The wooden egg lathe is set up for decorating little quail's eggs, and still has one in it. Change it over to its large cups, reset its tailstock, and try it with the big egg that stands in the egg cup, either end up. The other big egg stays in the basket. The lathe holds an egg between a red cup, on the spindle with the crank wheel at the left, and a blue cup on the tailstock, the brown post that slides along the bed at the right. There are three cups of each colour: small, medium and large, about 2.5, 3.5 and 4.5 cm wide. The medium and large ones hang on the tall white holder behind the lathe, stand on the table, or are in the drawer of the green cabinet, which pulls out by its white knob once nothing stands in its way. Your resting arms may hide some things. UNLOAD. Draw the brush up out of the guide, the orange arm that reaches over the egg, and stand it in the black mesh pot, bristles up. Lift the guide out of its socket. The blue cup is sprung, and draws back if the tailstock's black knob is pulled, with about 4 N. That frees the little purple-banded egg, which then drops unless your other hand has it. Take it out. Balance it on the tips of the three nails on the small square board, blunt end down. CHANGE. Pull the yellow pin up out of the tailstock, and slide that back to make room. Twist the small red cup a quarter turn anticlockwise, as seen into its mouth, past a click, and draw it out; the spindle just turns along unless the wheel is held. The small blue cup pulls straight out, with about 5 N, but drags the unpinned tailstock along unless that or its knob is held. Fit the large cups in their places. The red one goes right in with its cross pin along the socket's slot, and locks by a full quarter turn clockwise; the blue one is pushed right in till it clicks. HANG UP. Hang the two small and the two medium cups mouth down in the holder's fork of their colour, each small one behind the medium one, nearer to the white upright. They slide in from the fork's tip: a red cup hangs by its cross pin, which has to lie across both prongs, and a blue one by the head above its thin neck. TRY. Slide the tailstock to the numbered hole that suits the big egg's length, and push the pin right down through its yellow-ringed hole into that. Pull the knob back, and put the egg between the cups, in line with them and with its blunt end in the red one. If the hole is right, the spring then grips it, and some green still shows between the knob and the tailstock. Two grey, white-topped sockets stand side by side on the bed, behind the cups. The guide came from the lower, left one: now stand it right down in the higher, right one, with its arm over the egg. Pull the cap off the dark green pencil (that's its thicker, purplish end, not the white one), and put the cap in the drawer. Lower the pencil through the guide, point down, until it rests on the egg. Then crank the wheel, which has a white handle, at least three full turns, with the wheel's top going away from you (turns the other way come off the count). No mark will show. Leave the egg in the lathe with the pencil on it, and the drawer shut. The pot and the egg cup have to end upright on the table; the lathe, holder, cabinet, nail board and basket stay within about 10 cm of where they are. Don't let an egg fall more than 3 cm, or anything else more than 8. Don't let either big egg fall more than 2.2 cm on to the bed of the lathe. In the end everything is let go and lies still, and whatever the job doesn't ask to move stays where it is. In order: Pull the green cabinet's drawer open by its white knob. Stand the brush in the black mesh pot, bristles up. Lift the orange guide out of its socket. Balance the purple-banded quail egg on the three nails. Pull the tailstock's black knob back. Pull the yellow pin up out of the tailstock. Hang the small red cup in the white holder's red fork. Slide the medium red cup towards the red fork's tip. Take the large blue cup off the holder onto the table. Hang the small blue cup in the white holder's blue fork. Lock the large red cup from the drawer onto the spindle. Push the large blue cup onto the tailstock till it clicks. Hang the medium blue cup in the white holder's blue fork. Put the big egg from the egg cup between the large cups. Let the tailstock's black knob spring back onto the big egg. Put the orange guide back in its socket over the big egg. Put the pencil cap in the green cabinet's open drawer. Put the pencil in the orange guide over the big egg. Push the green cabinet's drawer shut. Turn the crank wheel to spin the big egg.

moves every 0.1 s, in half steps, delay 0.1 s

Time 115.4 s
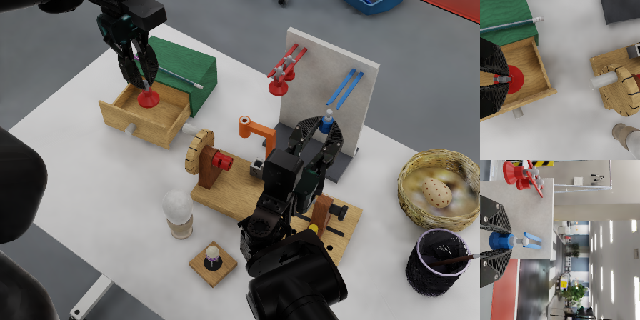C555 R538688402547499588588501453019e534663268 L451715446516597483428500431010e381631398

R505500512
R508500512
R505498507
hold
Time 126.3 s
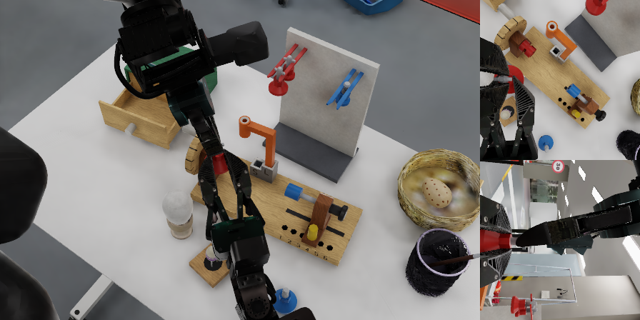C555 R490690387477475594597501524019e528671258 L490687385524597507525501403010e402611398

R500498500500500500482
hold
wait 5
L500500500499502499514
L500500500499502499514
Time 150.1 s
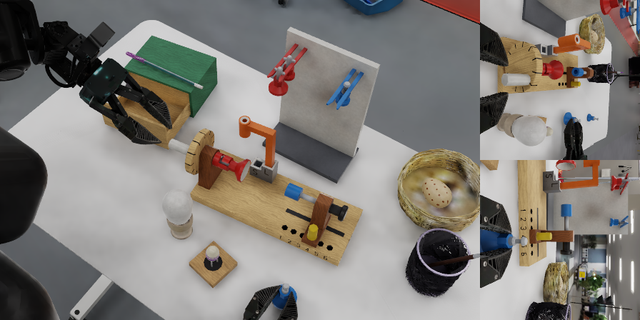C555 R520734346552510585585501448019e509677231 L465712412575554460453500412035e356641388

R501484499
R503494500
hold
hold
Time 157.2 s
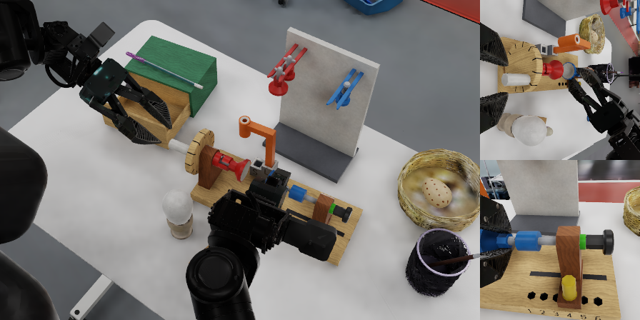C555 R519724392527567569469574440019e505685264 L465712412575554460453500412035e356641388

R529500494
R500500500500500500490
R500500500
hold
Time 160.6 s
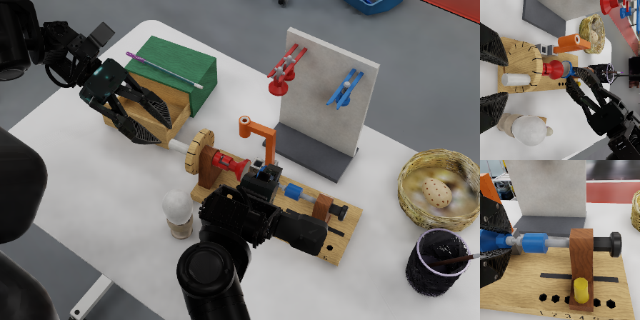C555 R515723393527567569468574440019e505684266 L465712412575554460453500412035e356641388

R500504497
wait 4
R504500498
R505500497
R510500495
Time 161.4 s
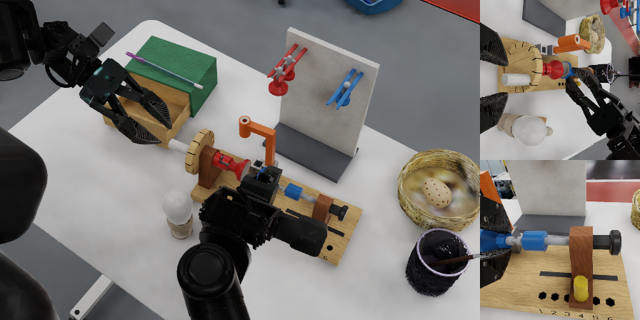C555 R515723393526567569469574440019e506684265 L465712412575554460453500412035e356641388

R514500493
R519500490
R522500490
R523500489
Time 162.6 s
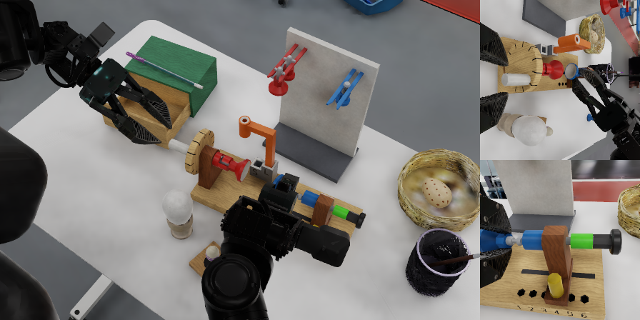C555 R522723389525568569469573440019e510683260 L465712412575554460453500412035e356641388

R528500490500506497490
R535504491500506497490
R541506499
R547504498
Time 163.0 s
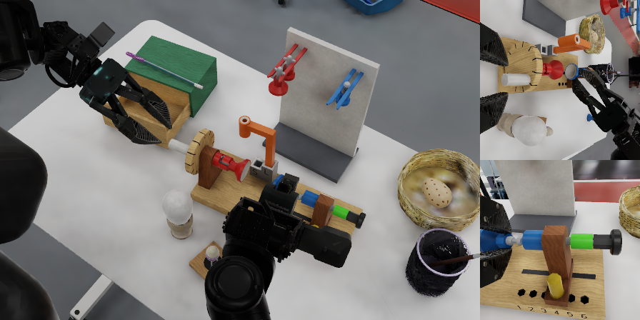C555 R522724389523568570469573439019e511682259 L465712412575554460453500412035e356641388

R551498497501506496490
R549494495501508496490
R500500500500500500490
R500500500
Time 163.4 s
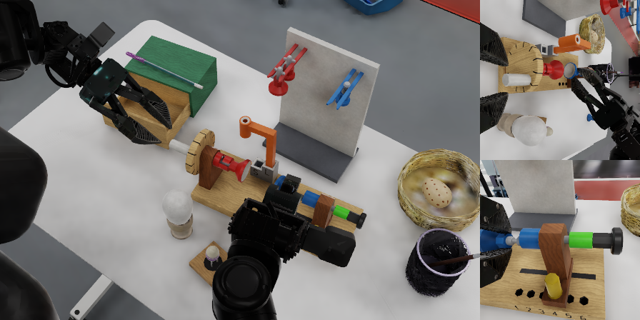C555 R523725389522568570470573439019e511682259 L465712412575554460453500412035e356641388

hold
R504500498
R506500500
R503500500
R499500501
R492500506
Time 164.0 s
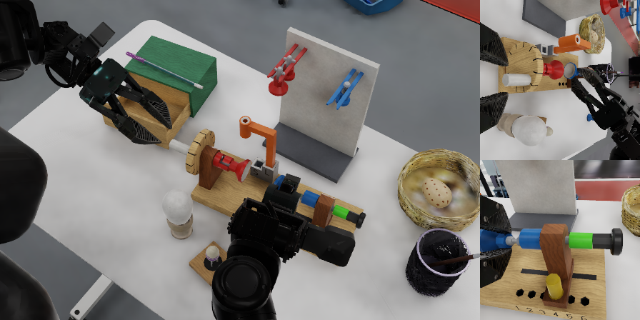C555 R522725389522568570470573439019e511682260 L465712412575554460453500412035e356641388

R486502509
R482500511
R482500511
R484500510
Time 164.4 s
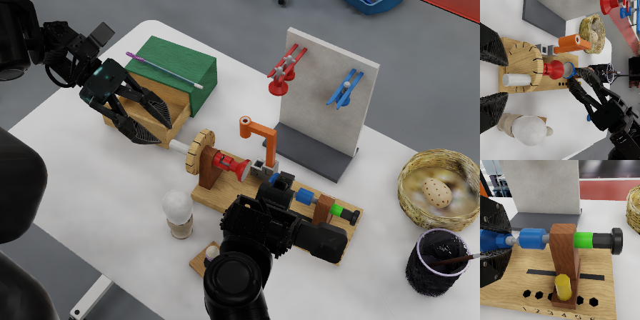C555 R519725391522568570470573439019e509683262 L465712412575554460453500412035e356641388

R485500508
R488500508
R488500508
R489500506
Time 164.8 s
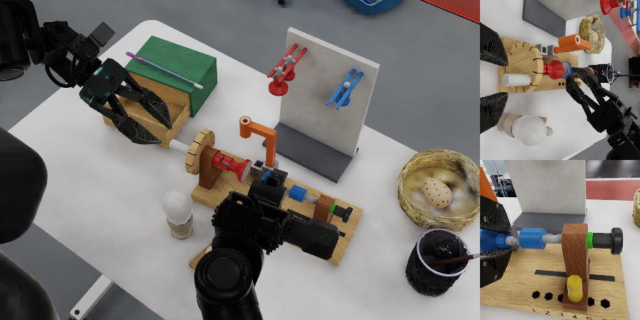C555 R516725392523568570470573439019e508684263 L465712412575554460453500412035e356641388

R490500505
R495500503
R497498503
R497498503
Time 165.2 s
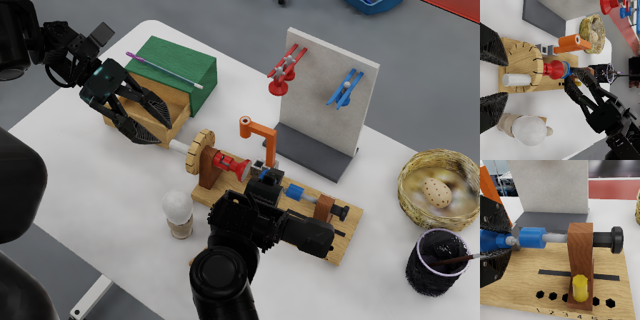C555 R515725393523568570470573439019e507684264 L465712412575554460453500412035e356641388

R497498503
R497498503
R497498503
R497498503
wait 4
R500496500501502499490
R499492499501504499490
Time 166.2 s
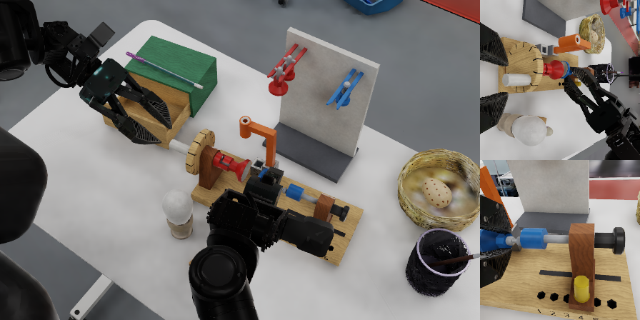C555 R516725393524567570470573439019e507684265 L465712412575554460453500412035e356641388

R497492497500504497490
R494494498500504497490
R494496498
R496500499
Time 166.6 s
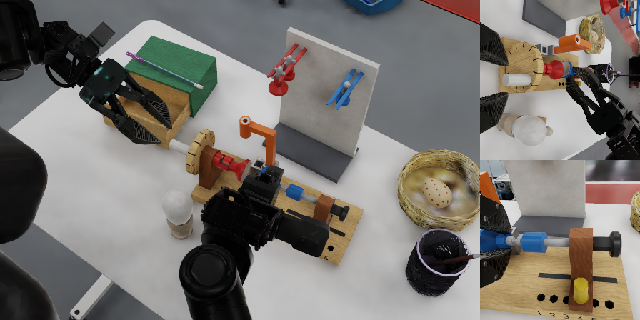C555 R515723393527567570469574441019e506684265 L465712412575554460453500412035e356641388

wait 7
R503500497
R504500496
R508500494
R511502494
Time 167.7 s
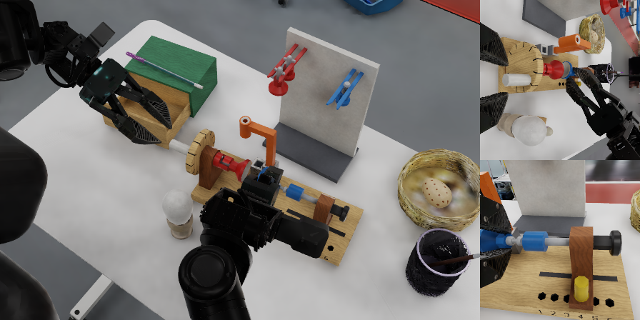C555 R515723392526567570469574440019e506684264 L465712412575554460453500412035e356641388

R518500492
R523500489
R526498488
R528500490
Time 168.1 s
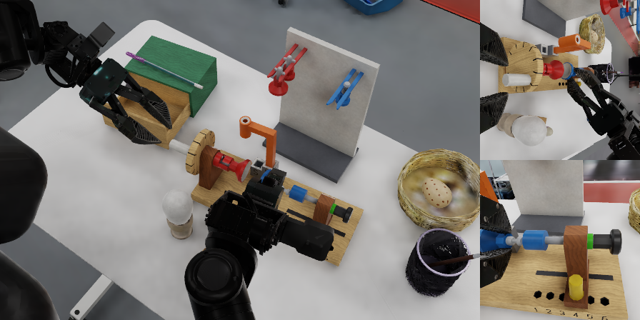C555 R517723391525567570469574440019e507684263 L465712412575554460453500412035e356641388

R528500490
R529498488
R529498488
R529498488
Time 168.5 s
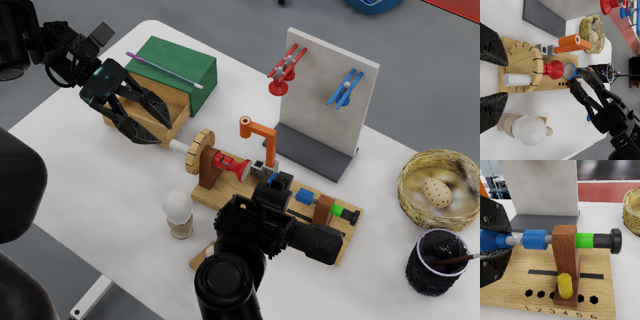C555 R521723389525567570469574440019e509683260 L465712412575554460453500412035e356641388

R529498488
R529498488
R522500493
R527502494
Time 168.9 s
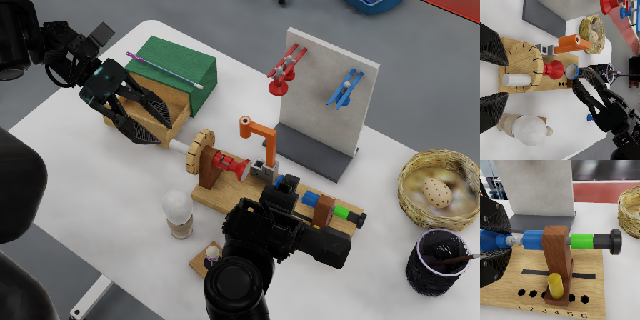C555 R522723388525567570470574440019e511682259 L465712412575554460453500412035e356641388

R534502492
R536500492
R540498490500506497490
R545498489501506496490
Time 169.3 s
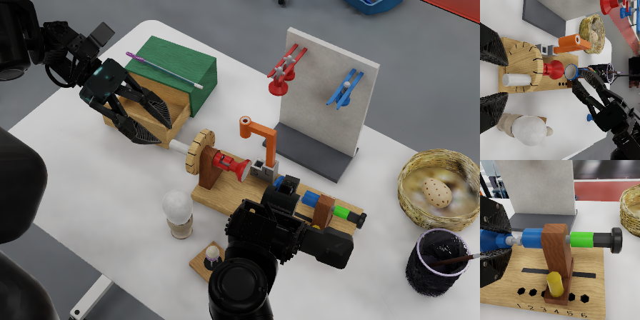C555 R522724388522567570469573439019e511682258 L465712412575554460453500412035e356641388

R545498489500508494490
R500500500500500500490
hold
hold
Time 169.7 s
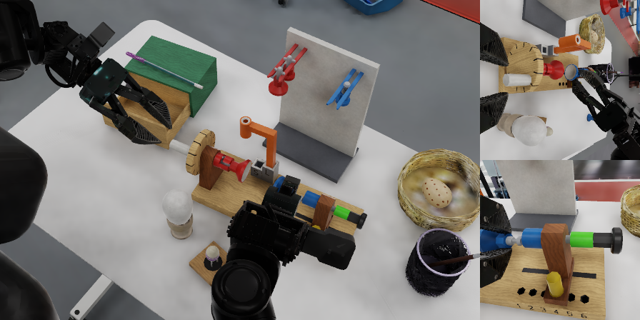C555 R522724388522567571470574439019e511682258 L465712412575554460453500412035e356641388

R506500500
R506500500
R506500500
R506500500
R504500498
R504498498
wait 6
R499500501
R496500504
R488500508
R479498511
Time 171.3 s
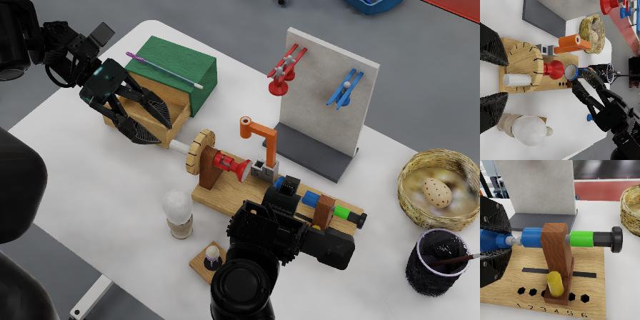C555 R522724388523567570470574440019e511682259 L465712412575554460453500412035e356641388

R474498514
R474498514
R477498511
R478498510
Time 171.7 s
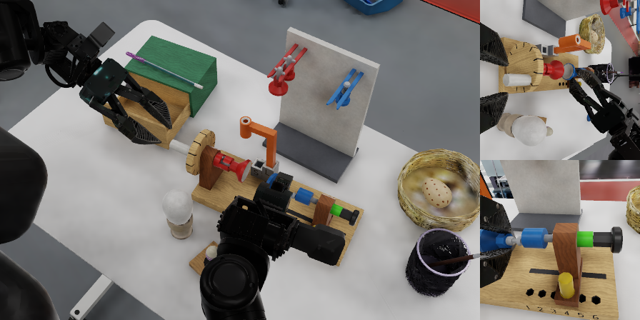C555 R518724390523567571469574440019e509683261 L465712412575554460453500412035e356641388

R481500510
R479500508
R482500508
R482500508
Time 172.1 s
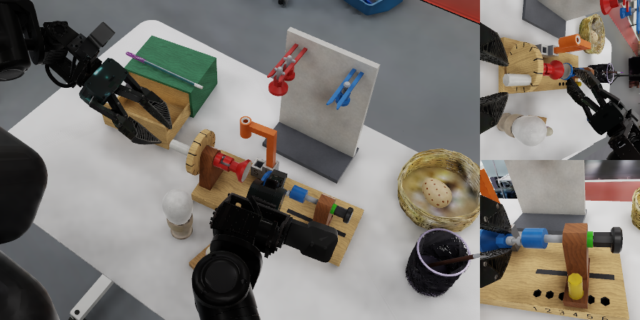C555 R516724391523567571470574440019e508684262 L465712412575554460453500412035e356641388

R486500507
R489498504
R493498502
R493498502
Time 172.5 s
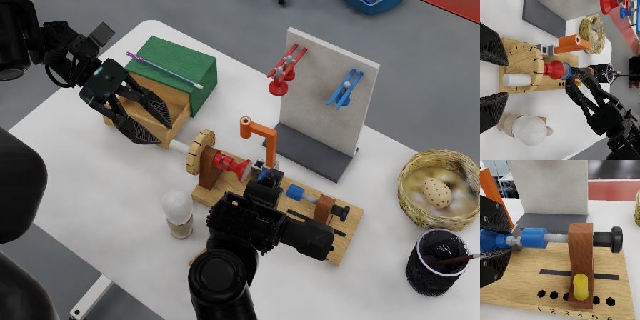C555 R515724392523567571470574440019e507684263 L465712412575554460453500412035e356641388

R493498502
R493498502
R493500502
R495500503
R495500503
R496500502
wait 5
R501498501500502497490
R504494501500506497490
R503496503
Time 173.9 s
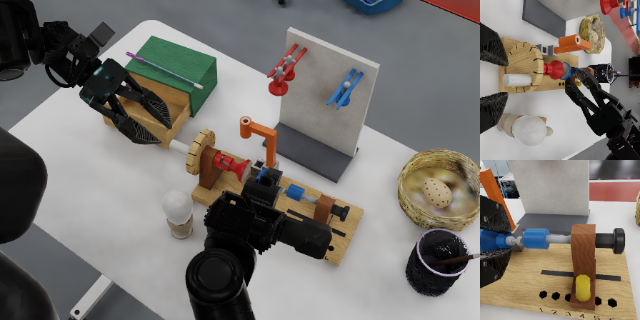C555 R515723392525567570469574440019e507684264 L465712412575554460453500412035e356641388

hold
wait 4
R504498498
R508498497
R511498494
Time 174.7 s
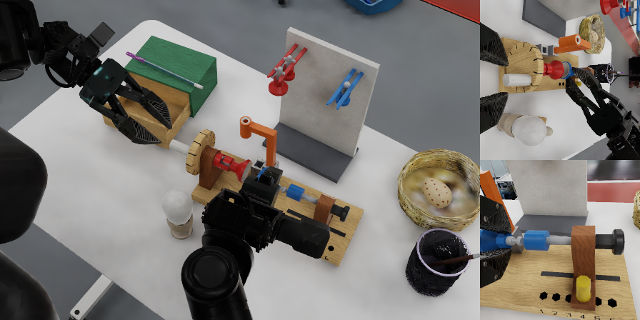C555 R515723392525567570469574440019e507684264 L465712412575554460453500412035e356641388

R514500493
R516502490
R523502489
R526502486
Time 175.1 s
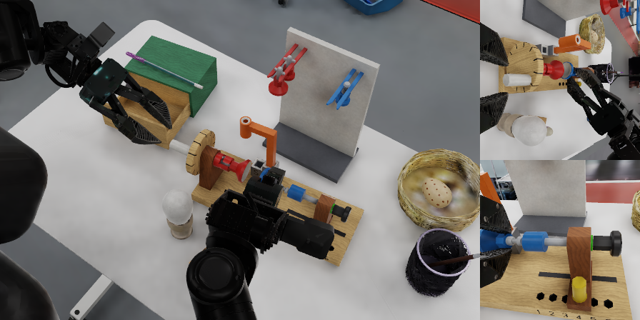C555 R517723392524567570469574440019e508684263 L465712412575554460453500412035e356641388

R528502487
R528502487
R528502487
R529502485
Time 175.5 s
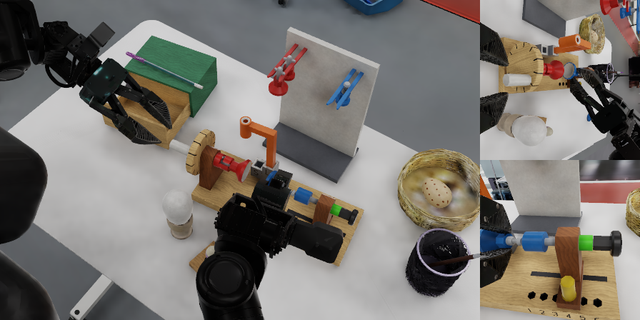C555 R520723390524567570469574440019e509683261 L465712412575554460453500412035e356641388

R529502485
R529502485
R529502485
R523502489
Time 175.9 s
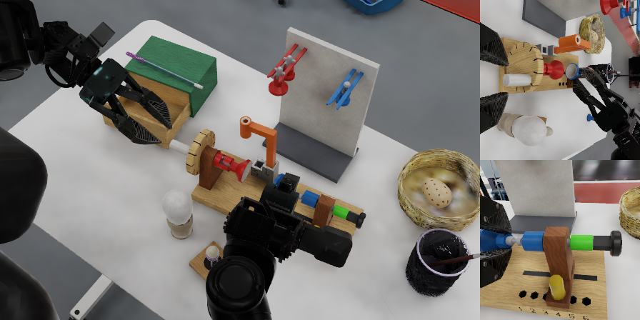C555 R522723388523567571470574440019e511682259 L465712412575554460453500412035e356641388

R526502488
R533504489
R536506492
R542506492
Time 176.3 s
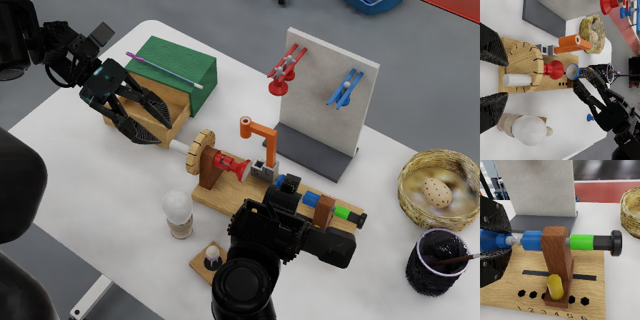C555 R522723388522567571470574440019e512682258 L465712412575554460453500412035e356641388

R546504490500506497490
R545500489500506497490
R545498489500508494490
R500500500500500500490
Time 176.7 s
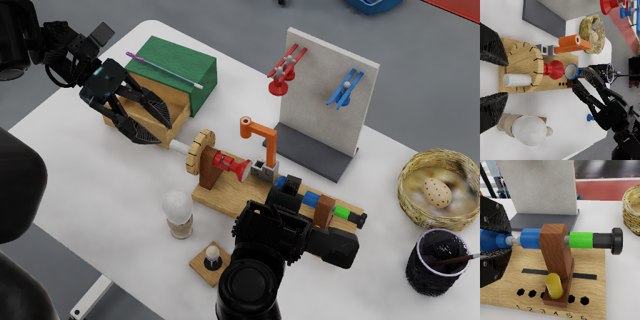C555 R523724388520567571470573439019e512682258 L465712412575554460453500412035e356641388

hold
hold
R505500497
R507500498
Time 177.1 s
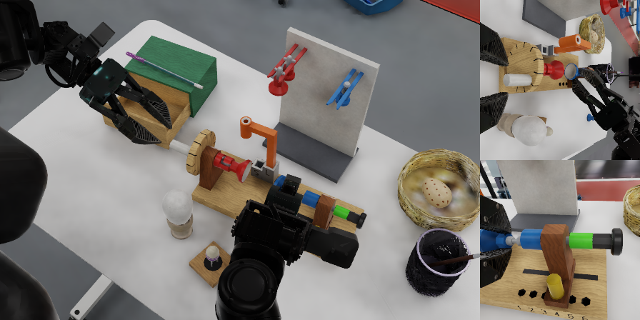C555 R522724389520567571470574439019e512682258 L465712412575554460453500412035e356641388

R507500498
R507502498
R505502497
R504500498
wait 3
R499500501
R496500502
R488500508
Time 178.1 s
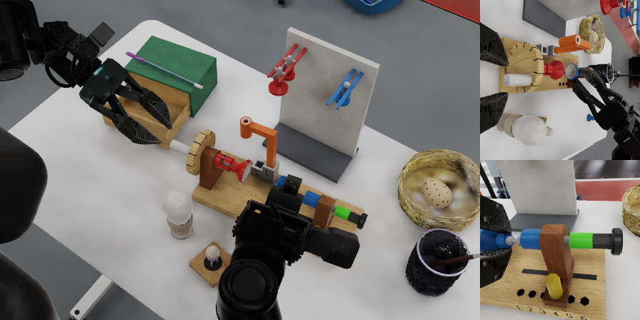C555 R523724389520567571470573439019e512682258 L465712412575554460453500412035e356641388

R479500511
R472500513
R472498513
R477500511
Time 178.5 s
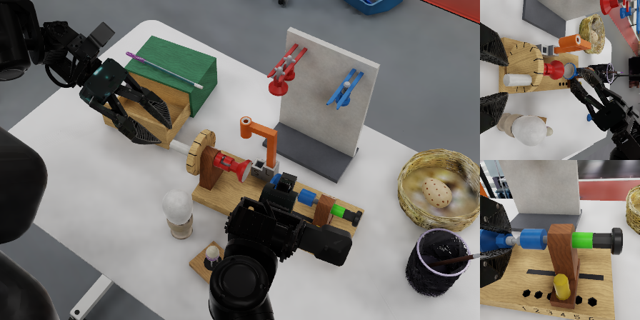C555 R520724390521567571469573439019e511682260 L465712412575554460453500412035e356641388

R479500511
R481500510
R478498510
R483498507
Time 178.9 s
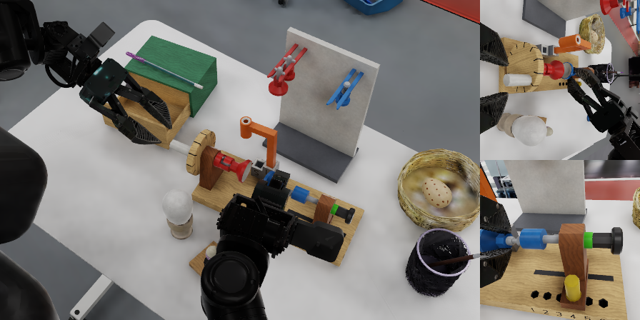C555 R517724392521567571469573439019e509683262 L465712412575554460453500412035e356641388

R486498507
R486500507
R488498505
R490498505
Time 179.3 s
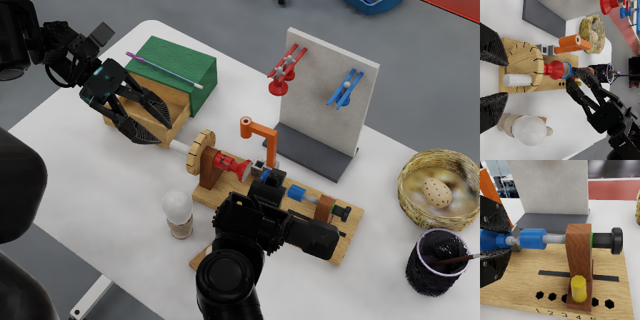C555 R516724392521567571469573439019e508683263 L465712412575554460453500412035e356641388

R492498503
R492498503
R493498502
R493498502
R493498502
R493498502
R495500503
hold
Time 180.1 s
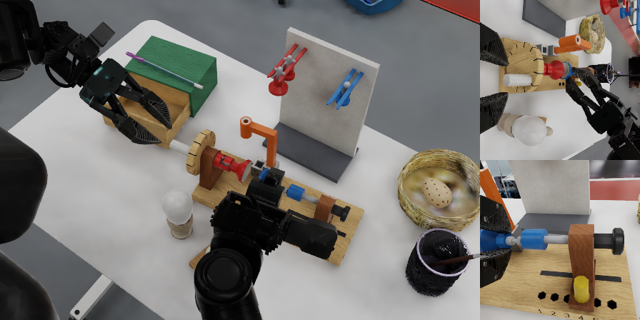C555 R515724393521567571470573439019e508683263 L465712412575554460453500412035e356641388

hold
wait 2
R499500501502494504490
R499498501506490508490
R510496498508488509490
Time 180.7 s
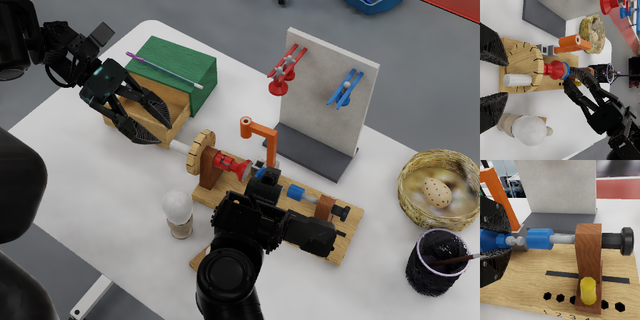C555 R513723394513566574470574440019e510682261 L465712412575554460453500412035e356641388

R508500494505486512490
R510500495505488512490
R511500496505490510490
R510504495502496504490
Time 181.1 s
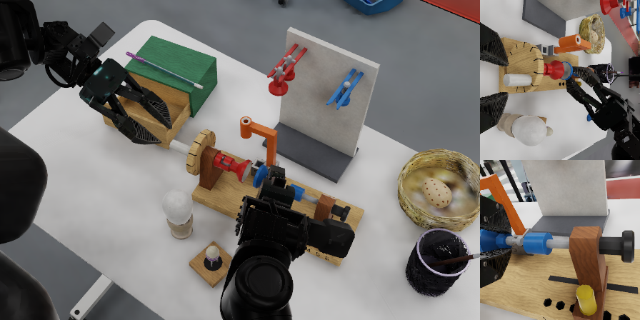C555 R513723394502563577469574440019e514681258 L465712412575554460453500412035e356641388

R510504495
R504504496
R503502497
R503502497
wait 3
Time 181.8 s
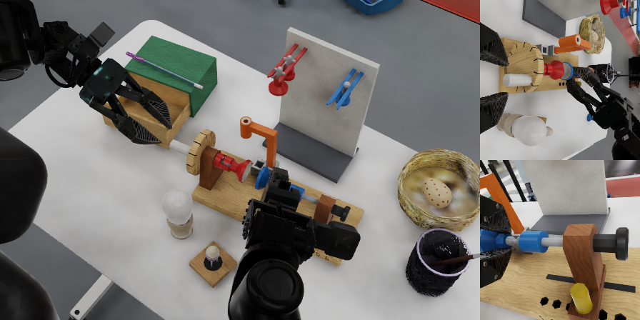C555 R515723393502563577469574440019e515680257 L465712412575554460453500412035e356641388

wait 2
R503500500
R504502498
R508502497
R510502495
R511502494
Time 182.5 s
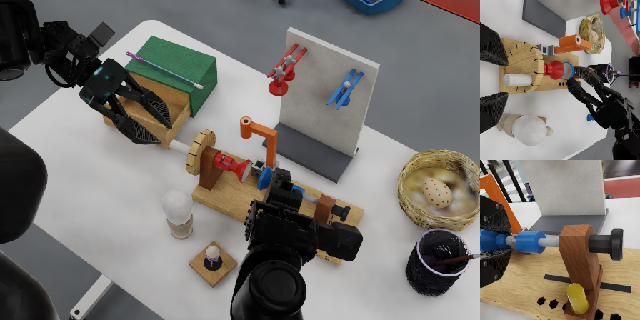C555 R516723392502563577469574440019e515680256 L465712412575554460453500412035e356641388

R510502495
R510500495
R508500497
R504500498
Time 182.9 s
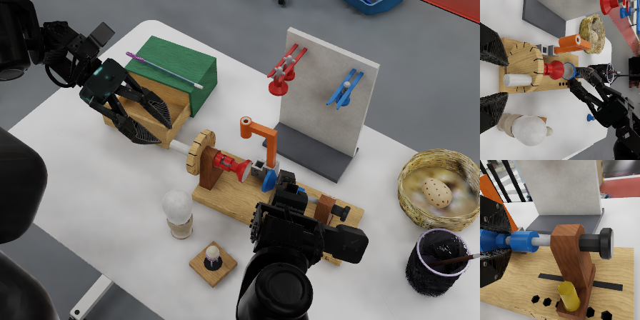C555 R518723392502564577469574440019e516680255 L465712412575554460453500412035e356641388

hold
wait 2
R500500500500500500506
hold
hold
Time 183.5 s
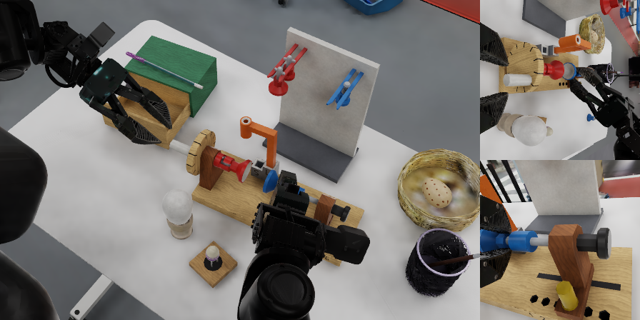C555 R518723392502563577469574440019e516680255 L465712412575554460453500412035e356641388

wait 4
R501500499497506495500
R503500500495514490500
R495500503495516488500
R492498503495516488500
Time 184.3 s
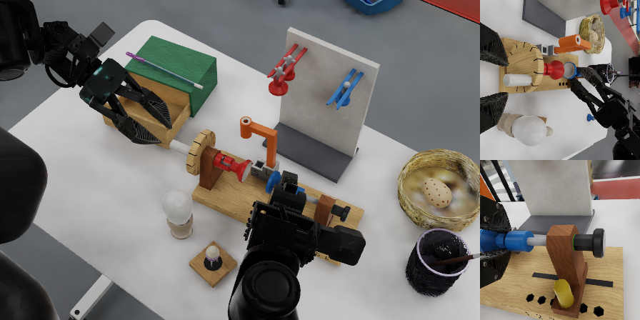C555 R520724391513565575469574441019e513681258 L465712412575554460453500412035e356641388

R490498502494514489500
R490498502494514489500
R492498503494514489500
R492498503494516489500
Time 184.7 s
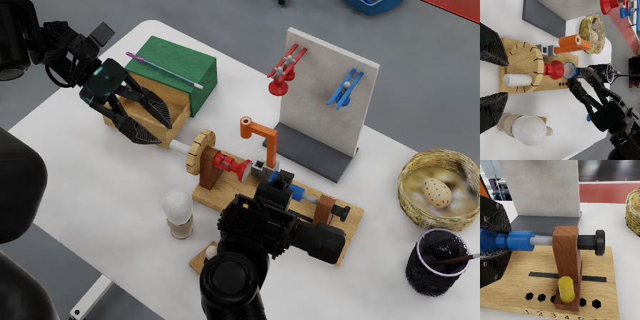C555 R520724391527567569469574441019e508683262 L465712412575554460453500412035e356641388

R490500505495510493500
R490500505
R496498502500500500490
hold
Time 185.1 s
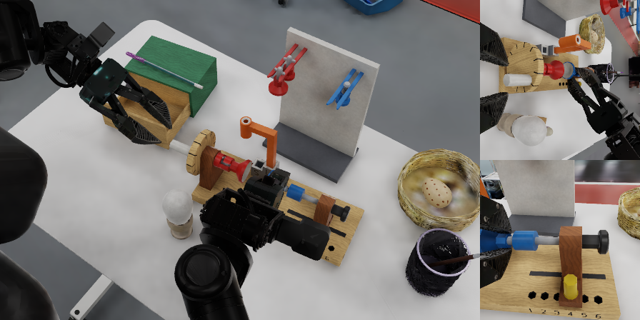C555 R519724391532567567469574441019e506684266 L465712412575554460453500412035e356641388

hold
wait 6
R499500501500496503490
R497498500502494504490
R503498497503492505490
